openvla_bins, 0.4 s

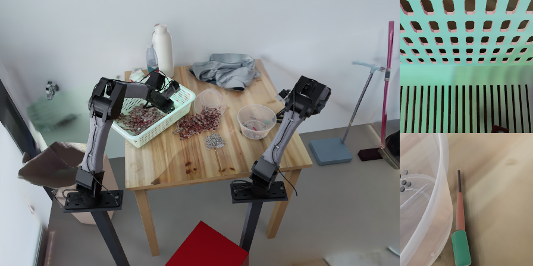R 347 -69 1459, -76 21 62, 50 -43 76, 31. L -137 -119 1521, 42 23 88, 72 51 -48, 20. Camera 1064, 0 -68 -73

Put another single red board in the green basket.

128 128 128 128 128 128 85 129 87 71 141 93 87 53
